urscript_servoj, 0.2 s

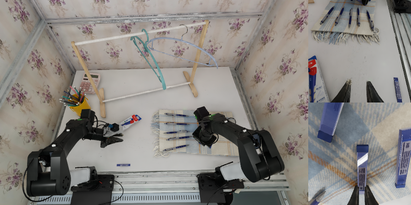R joints 18 83 38 -46 -1 62, 193 -240 25, 0 1 -100, -69 -73 -1, 10. L joints 2 74 36 -49 55 85, 191 173 111, 6 -81 -58, -100 -9 1, 24. Camera -129 -7 923, 54 1 -84, -1 -100 -2
servoj([0.3110, 1.4453, 0.6698, -0.7982, -0.0123, 1.0738]) # right
rq_move(228) # right
servoj([0.0311, 1.2976, 0.6309, -0.8572, 0.9529, 1.4883]) # left
rq_move(187) # left

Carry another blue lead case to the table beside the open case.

servoj([0.3131, 1.4396, 0.6803, -0.8136, -0.0123, 1.0761]) # right
rq_move(255) # right
rq_move(184) # left
